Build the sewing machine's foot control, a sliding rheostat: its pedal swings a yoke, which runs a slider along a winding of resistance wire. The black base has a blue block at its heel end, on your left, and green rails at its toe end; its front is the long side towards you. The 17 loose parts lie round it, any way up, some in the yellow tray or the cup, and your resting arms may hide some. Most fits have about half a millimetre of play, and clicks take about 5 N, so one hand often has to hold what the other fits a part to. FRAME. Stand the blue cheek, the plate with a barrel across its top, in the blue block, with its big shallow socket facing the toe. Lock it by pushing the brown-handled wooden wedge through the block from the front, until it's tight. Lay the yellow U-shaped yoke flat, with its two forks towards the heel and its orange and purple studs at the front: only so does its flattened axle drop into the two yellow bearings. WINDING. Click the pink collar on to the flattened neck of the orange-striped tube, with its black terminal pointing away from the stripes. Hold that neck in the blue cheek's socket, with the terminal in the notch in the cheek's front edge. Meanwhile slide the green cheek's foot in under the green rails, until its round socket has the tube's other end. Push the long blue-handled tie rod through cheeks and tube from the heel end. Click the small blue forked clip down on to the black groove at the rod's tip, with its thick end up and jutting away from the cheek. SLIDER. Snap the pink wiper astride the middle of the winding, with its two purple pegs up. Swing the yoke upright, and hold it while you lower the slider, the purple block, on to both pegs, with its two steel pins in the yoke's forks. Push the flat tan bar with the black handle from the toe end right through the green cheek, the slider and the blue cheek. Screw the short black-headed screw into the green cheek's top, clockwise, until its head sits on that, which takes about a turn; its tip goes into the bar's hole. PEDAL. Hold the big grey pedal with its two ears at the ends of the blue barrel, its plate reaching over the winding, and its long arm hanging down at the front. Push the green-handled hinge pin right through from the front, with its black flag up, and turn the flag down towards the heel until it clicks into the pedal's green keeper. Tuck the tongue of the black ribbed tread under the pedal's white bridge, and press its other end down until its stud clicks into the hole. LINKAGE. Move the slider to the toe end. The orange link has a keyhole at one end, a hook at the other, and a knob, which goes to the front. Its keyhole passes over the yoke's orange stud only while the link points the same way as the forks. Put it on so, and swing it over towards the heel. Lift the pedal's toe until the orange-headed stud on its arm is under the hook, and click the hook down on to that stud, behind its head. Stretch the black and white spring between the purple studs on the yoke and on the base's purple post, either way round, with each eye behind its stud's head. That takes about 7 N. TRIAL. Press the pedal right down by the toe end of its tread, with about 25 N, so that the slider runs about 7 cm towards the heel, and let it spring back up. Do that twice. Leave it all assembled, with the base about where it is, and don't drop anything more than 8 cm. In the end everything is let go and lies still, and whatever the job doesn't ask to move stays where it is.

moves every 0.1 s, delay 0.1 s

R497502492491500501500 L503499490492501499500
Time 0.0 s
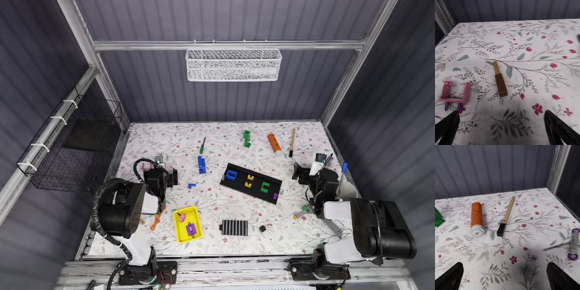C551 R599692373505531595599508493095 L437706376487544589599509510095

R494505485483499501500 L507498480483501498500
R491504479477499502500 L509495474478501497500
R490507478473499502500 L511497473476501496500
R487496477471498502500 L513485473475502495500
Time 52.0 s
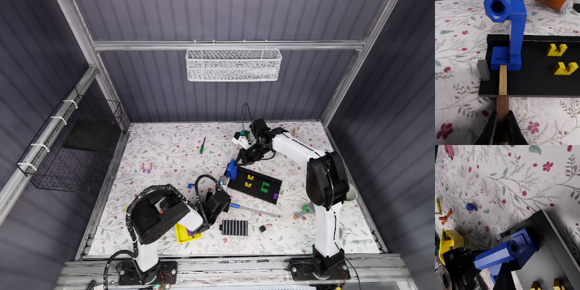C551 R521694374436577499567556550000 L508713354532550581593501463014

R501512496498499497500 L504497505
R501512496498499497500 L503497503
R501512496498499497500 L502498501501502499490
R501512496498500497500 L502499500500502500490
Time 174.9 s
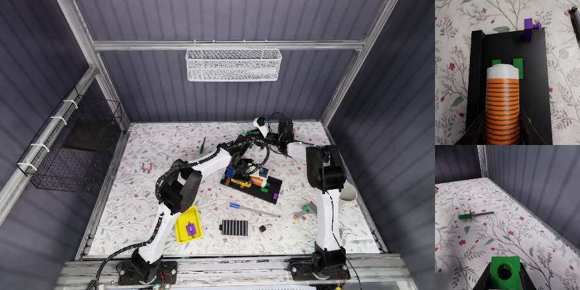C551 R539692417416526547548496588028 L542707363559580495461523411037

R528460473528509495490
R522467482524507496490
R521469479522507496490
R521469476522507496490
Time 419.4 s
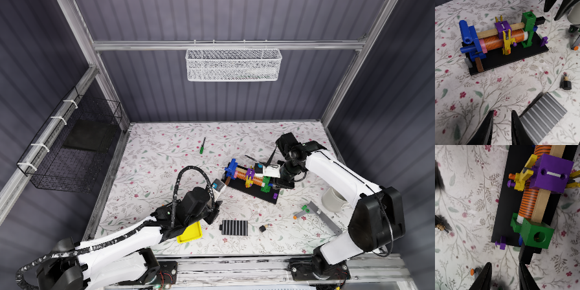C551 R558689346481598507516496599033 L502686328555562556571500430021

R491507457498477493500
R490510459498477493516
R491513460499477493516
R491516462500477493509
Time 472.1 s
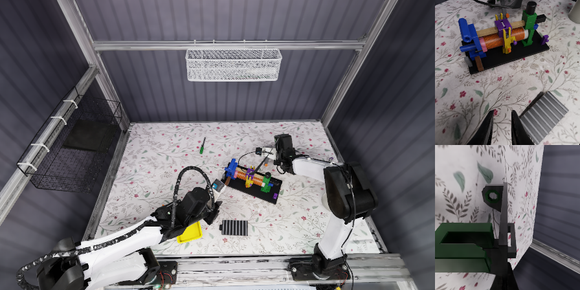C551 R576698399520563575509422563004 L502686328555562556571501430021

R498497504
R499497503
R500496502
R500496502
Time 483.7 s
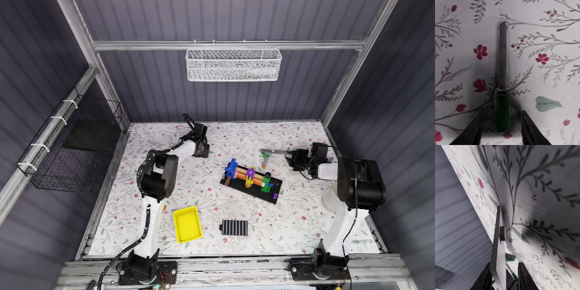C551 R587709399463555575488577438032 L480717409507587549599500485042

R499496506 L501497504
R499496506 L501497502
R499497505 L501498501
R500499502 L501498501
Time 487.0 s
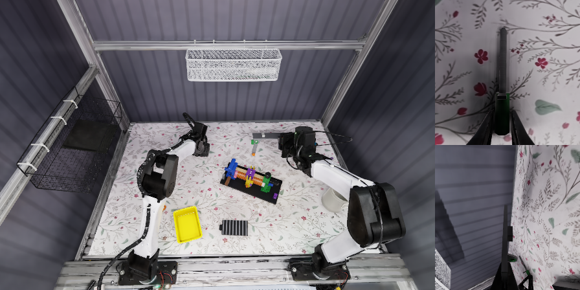C551 R568673396483545588505589455004 L480716410508586550599500485018

R481453483523514497497 L500491495498500500486
R483454479523515499497 L501480494498500499486
R485456474522516500497 L502471494498500499486
R493461479519515502497 L502468495
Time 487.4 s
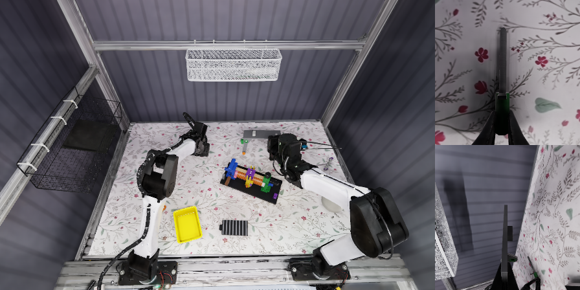C551 R556667390491531595510595470004 L479716409507588548599500484014

R498466475517515503497 L504466485501500496490
R500470469515516504497 L505463476503500493490
R498474461514516505497 L507463468504500490490
R500475468512513505497 L508467478506499491490
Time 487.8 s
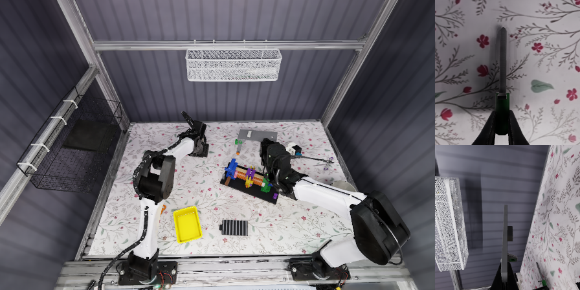C551 R549662382500520598509598480004 L479711403509590544599498484015

R503476468512513507497 L509473478505499490490
R504477466512513507497 L509480473504499490490
R501478460513514508497 L509483462502499490490
R500479467511511507497 L510481471503500491490
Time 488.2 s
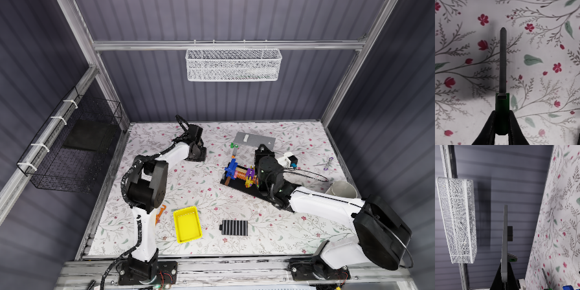C551 R544659372507512599507599488004 L478708392514589543599492485015

R501486469510511508497 L511477473504500491490
R500495469509510508497 L510478472504500491490
R496504466508509507497 L507482462502499491490
R495506473506506505497 L508484470503499492490
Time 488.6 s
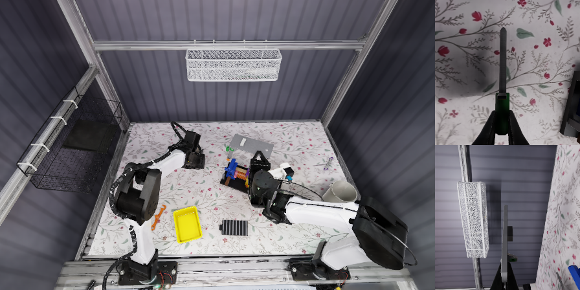C551 R539657361512503599501600497004 L478706381519589541598486485015

R501514485505504504497 L509484471503500494490
R506520495504502504497 L511484469504501495490
R503531498502500503497 L510485460503501496490
R503523499501499503497 L509486470503500496490
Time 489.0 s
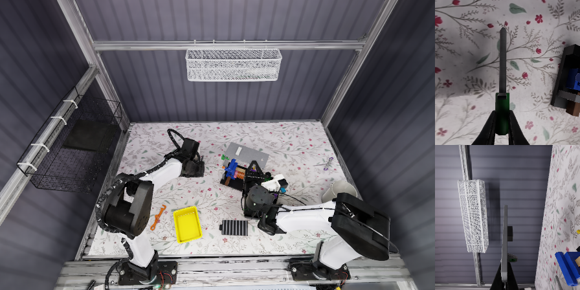C551 R535665356514500599501600499004 L479704369522589540597483484015

R503517501502499503497 L511485472504501499490
R505513502502500504497 L513487469505502502490
R505519503 L515490459504504505490
R506522503500500500497 L516488458505505507490
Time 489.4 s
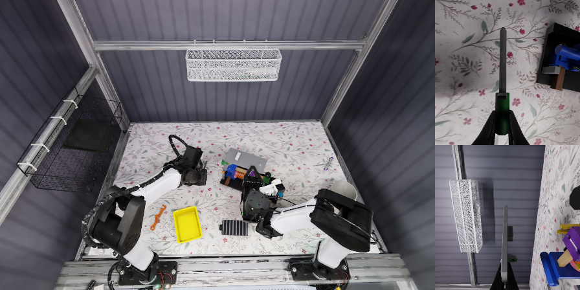C551 R535673356514501599501600499004 L484701359524588541596483479015

R507521505500500499497 L515487461506504509490
R507519505499499499497 L514489463506504510490
R505512504 L506493474505501508490
R504505502 L504494479504500506490
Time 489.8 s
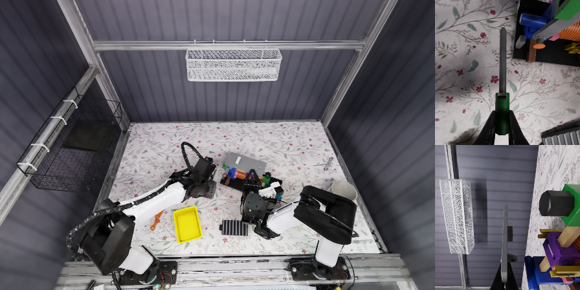C551 R537681358515502599505600497004 L492697346523588542594491468015

R503501500 L504495482504500505490
R503500500 L506494482504501504490
R503500500 L508493483504502503490
R503501500 L504493487504501502490
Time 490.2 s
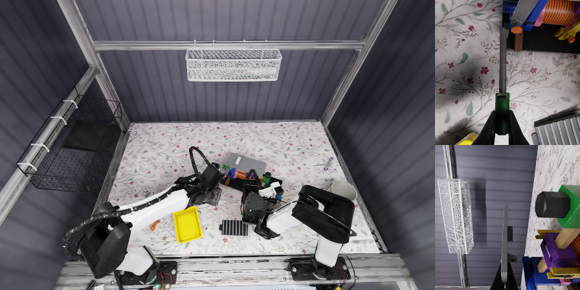C551 R537681358515502599504600497004 L496696340521588543593496464015

R503501500 L502493490504500502490
R503500500 L502493492504500501490
L502493493504500501490
L502493494503500500490
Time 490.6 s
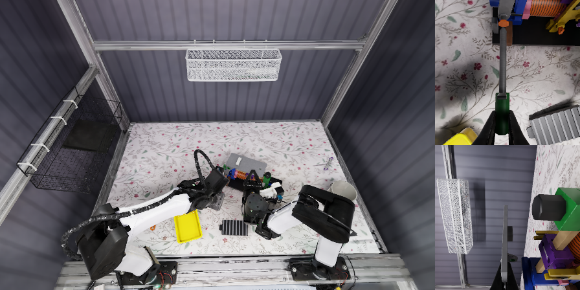C551 R537682358514502599504600497004 L498696336520588543592498460015

R500498500 L501492495503499500490
R501498500 L501492496504499500490
R501498500 L502491496504499499490
R501498500 L501491498504498499490
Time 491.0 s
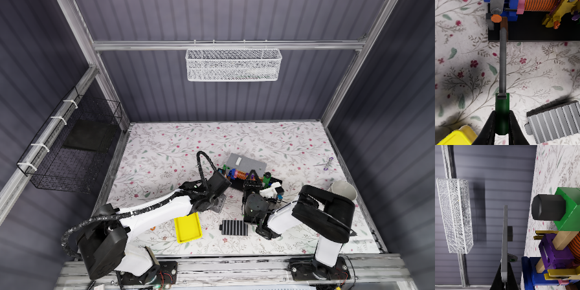C551 R537682358513502599504600497004 L499696334520588542591499458015

R500498500 L499491500504498499490
R500498500 L498492501503498499490
R500498500 L499492501503498499490
R500498500 L499492501503498499490
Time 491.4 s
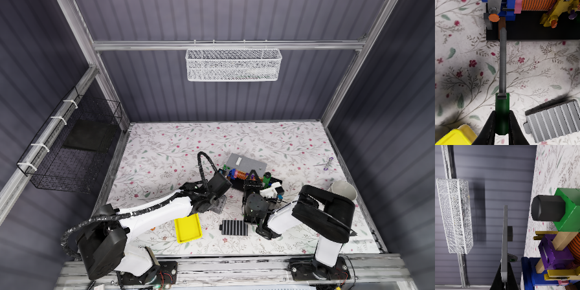C551 R537682358513502599504600497004 L499696334520588542591500458015

L499492501504498499490
L500492501503498499490
L500494501502498499490
L500498501
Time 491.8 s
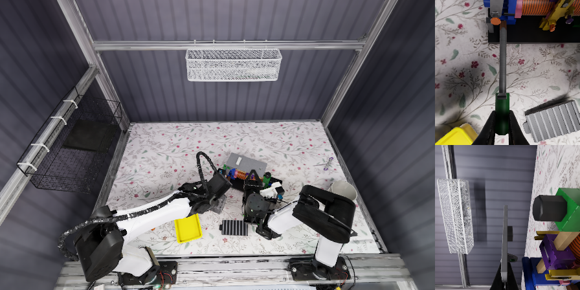C551 R537682358513502599504600497004 L499694334520587545591500459015

hold
hold
hold
hold
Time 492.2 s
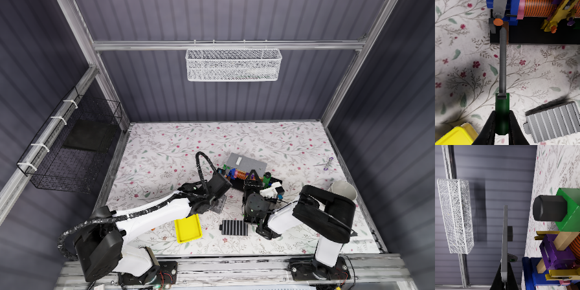C551 R537682358513502599504600497004 L499694334519587545592500460015

R500500501501500500497
R501501503502499501497
R502503504
R503508505
R501513503499499497497
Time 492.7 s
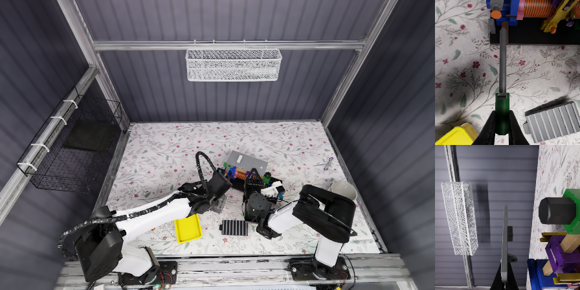C551 R538680359514500599500600500004 L499693334520587545592500460015

R500515502498499496497
R501515501498500496497
R501515501498500496497
R500516500498500496497
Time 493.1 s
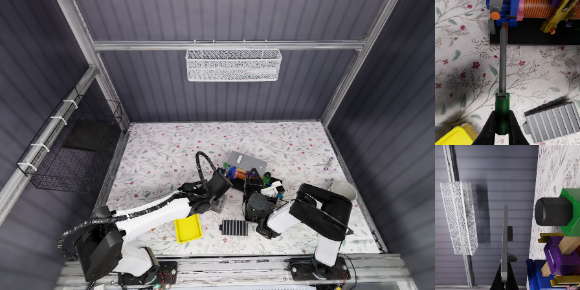C551 R538681359513500599500600500004 L499693334520587546592500460015

R500517500498499496497
R499517499499499496497
R499516499499499497497
R499516499499499497497
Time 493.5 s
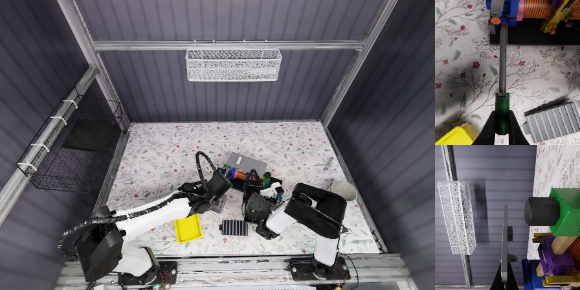C551 R538684360513500599500600500004 L499693334520587546592500460015

R499516499498499497497
R499517499498499496497
R499517499498499496497
R500514499498499496497
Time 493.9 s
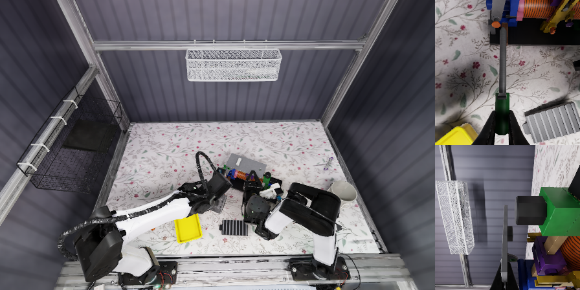C551 R538686360513500599501600500004 L499693334520587546592500460015

R500511498498499497497
R500509498499499497497
R500509499499499497497
R500508499499499497497
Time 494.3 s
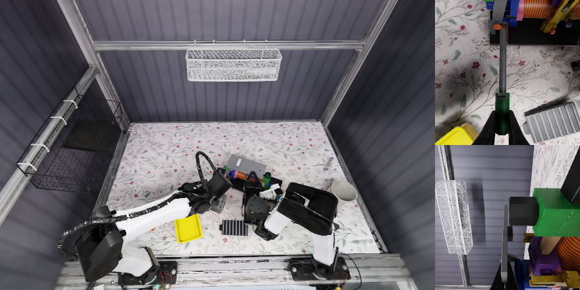C551 R538687359513500599501600500004 L499693334520587546592500460015

R499510499498499496497
R499508499498499496497
R499505500
R499503500
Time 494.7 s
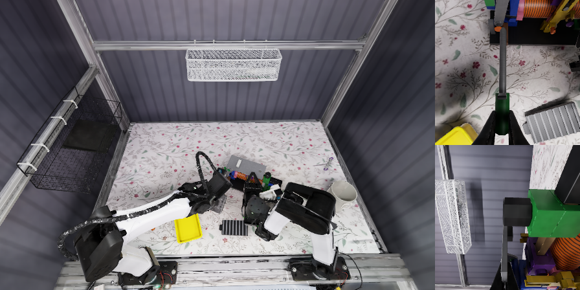C551 R538688359513500599503600499004 L499693334520587545592500460015

R499503500
R499503500
hold
hold
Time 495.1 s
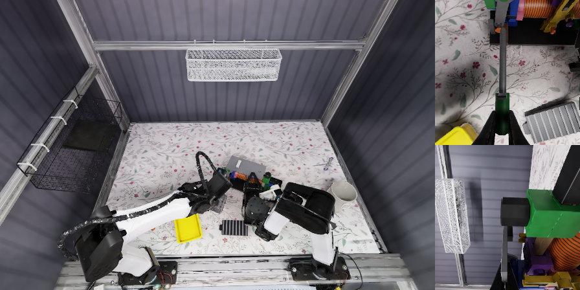C551 R538689359513501599504600499004 L499693334520587545592500460015

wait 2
R500501500 L502500506
R500502500 L505500510
R501502500 L506499513500501500490
R500502500 L504499510
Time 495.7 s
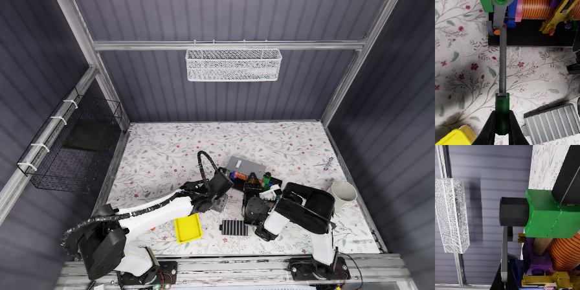C551 R538689359512501599504600498004 L500694335520587545592500460015

L502498511
L502498511
L504498512
L504499512
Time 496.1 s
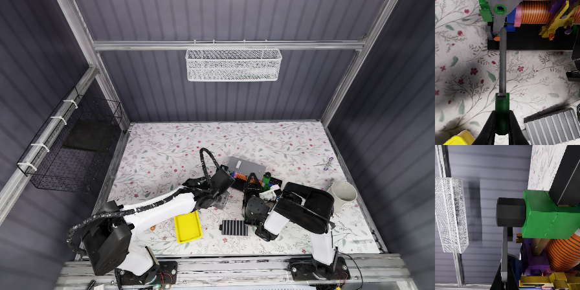C551 R538690359512501599505600498004 L501694337519588544591500459015

L504499512501499499490
L502498510
L502498508
L500498506
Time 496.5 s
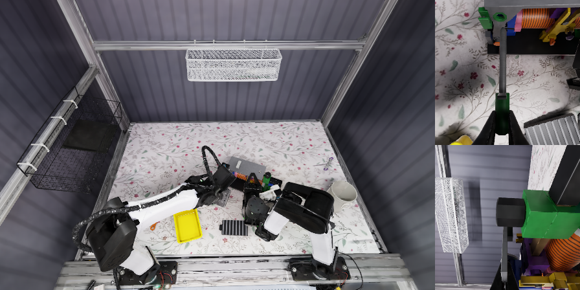C551 R538690359512501599505600498004 L502694340519588544591501460015

L500498505
L500498505
L500498505
L501498504
L501499503
hold
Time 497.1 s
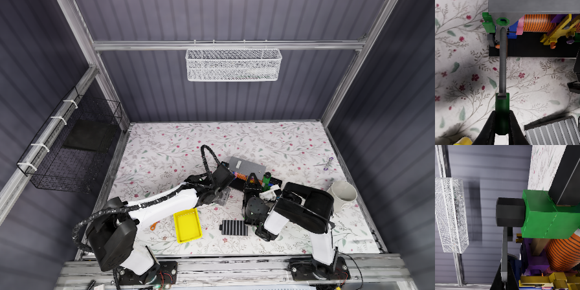C551 R538690359512501599505600498004 L502693341519587545592500460015

hold
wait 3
R500499500 L500500502
R499498500 L499500504
R499498500 L500500504
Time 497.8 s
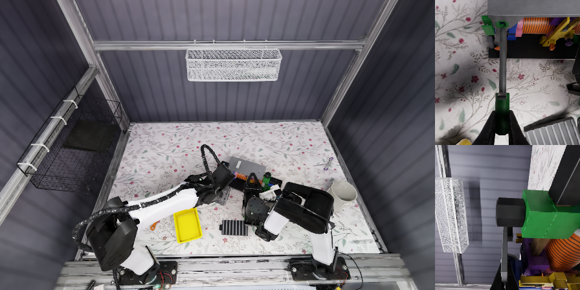C551 R538690359512501599505600498004 L502693341520587545592500460015

hold
hold
hold
L501500501
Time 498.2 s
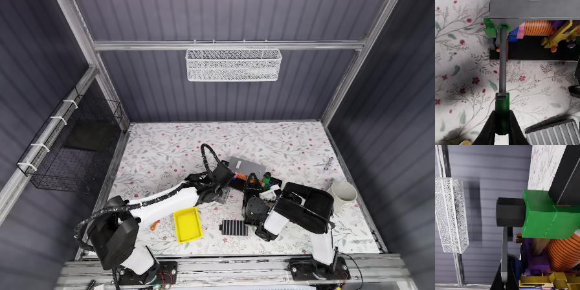C551 R538690359512501599505600498004 L502693342519587545592500460015

L501499502
L502500503
L502500504
L501500504
L501500504
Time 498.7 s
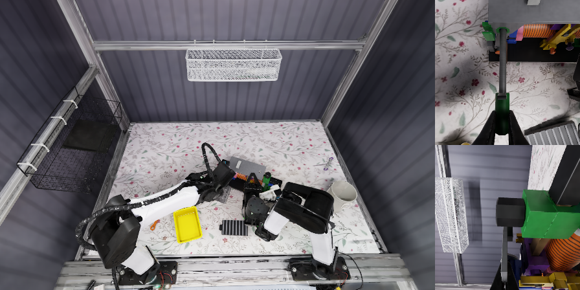C551 R538690359512501599505600498004 L503693343520587545592500460015

L500500503
hold
hold
hold
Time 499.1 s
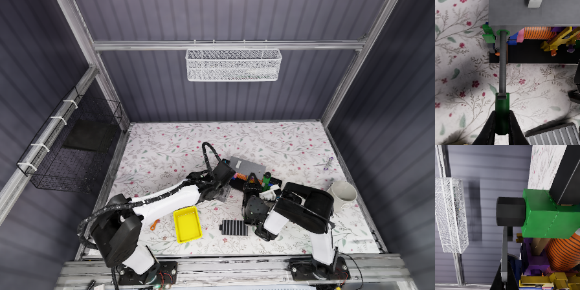C551 R538690360512501599505600498004 L503693344520587545592500460015

L502498503501500499490
L503498506
L505497508502500498490
L506497511
L508497515503500498490
L509497519503500498490
L511497522504500497490
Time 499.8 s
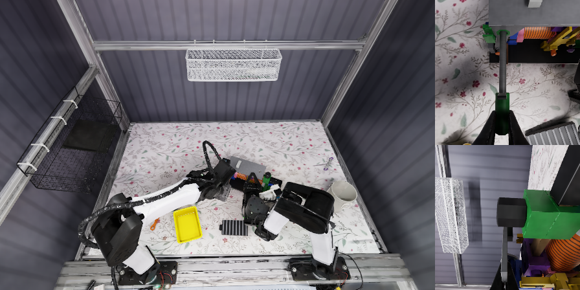C551 R538690360513501599505600498004 L503693344519588544592500460015

L513498525505500497490
L513499526506499496490
L515500528507499495490
L516500530507498494490
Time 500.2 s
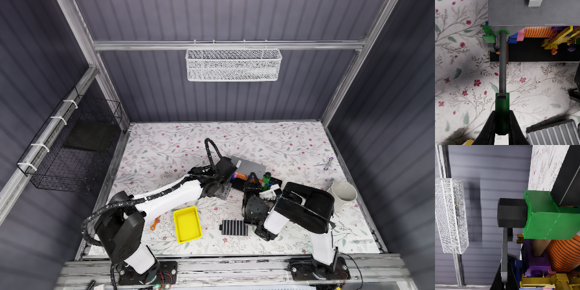C551 R538690360513501599505600498004 L503692344517590541591502459015

L517499532508498494490
L517498532509498493490
L517496532510498492490
L515496528509498493490
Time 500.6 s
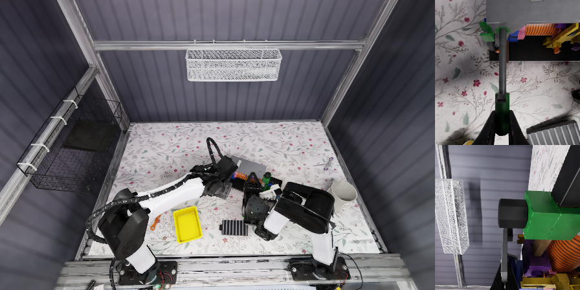C551 R538689360513501599504600498004 L504694347517590540591501459015

L508496513505499496490
L504495504503500498490
L503494504503500499490
L503494504503500499490
L503494504503500499490
L503494504503500499490
L503494504503500498490
L503494504503500498490
L503495504503500499490
L503495504503500498490
L503495504503499498490
L502495504503499498490
L502495504503499498490
L502495504503499498490
L502495504503499499490
L502495504503499499490
L501495504503499499490
R500501500500500500514 L500496503500499500508
R500501500500500500507 L500497501497500501500
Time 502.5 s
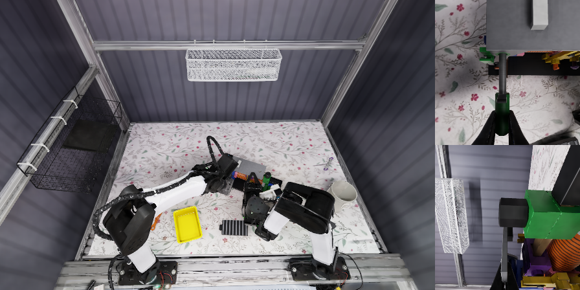C551 R538689360513501599504600498005 L506695351519588543591500459015

L500497500497500501500
L501498498497501501500
L502501499496501501500
L504500503497501501500
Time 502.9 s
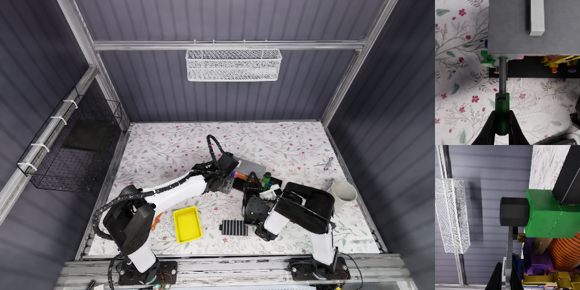C551 R538689360513501599504600499011 L506693352519587544592500460015

L505500506497501501500
L507500509
L509500514
L511500519
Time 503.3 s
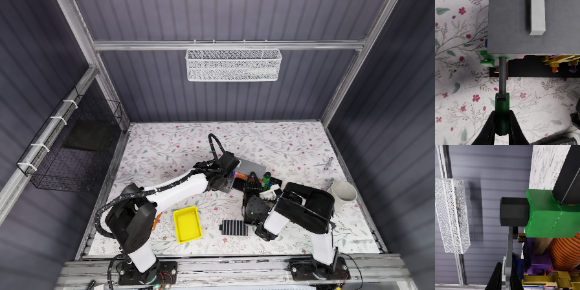C551 R538689360513501599504600499011 L506693352517589543591502460015

L513500524
L513499523
L511499519
L509499514499501498500
